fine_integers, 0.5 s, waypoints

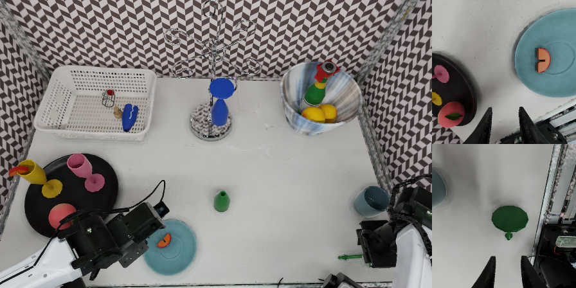R 112 -394 90, -2 -4 -100, -100 -2 2, 32. L 151 185 104, 32 4 -95, -73 -63 -27, 35. Camera -12 4 851, 49 -4 -87, -2 -100 3
11157,-39440,9018,22153,-21693,144,3195,15054,18501,10385,-26535,12561,-4123,3498

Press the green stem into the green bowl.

11311,-39538,7943,22216,-21851,320,3208,13618,13619,9218,-28971,12047,-2842,3604
